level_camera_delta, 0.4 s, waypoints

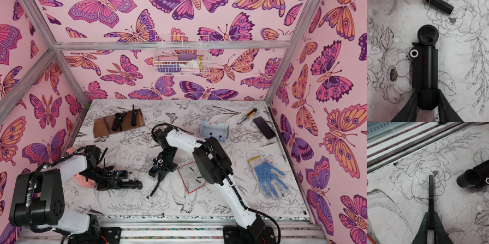R -111 851 344, -32 76 -56, -86 1 51, 8. L -297 863 323, 50 87 -2, -2 -1 -100, 30. Camera 884, 0 78 62, 100 1 0

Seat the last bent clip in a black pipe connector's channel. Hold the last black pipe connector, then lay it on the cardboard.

R503501497499499498492 L500500500500500500470
